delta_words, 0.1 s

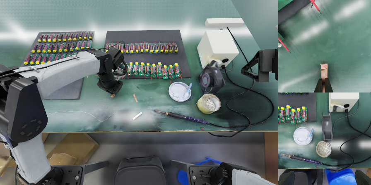R 324 269 195, 0 89 46, 100 0 0, 92. L -141 552 278, 0 100 0, 88 0 -48, 6. Camera 573, -2 90 44, 100 2 0

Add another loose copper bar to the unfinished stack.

R right 0 tipaway 0 L tipaway 0 open 16
